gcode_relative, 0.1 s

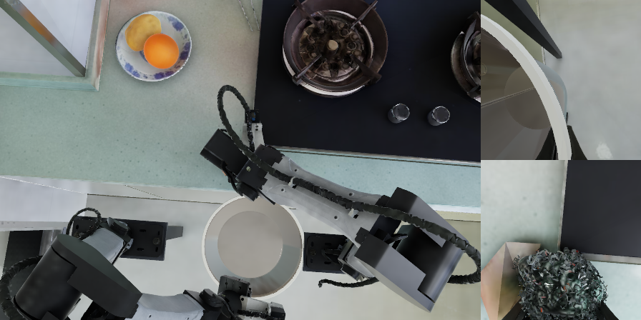R 190 -25 23, 30 1 -95, 8 -100 1, 53. L -104 -34 -38, 10 -39 -91, -98 10 -15, 12. Camera 49 -9 816, 18 1 -98, 7 -100 0

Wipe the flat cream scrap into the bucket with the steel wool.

T1 G91 G1 X0.0 Y-0.5 Z0.0 A0.0 B0.0 C0.0 S48.7
T2 G91 G1 X0.0 Y0.0 Z0.0 A0.0 B0.0 C0.0 S0.0
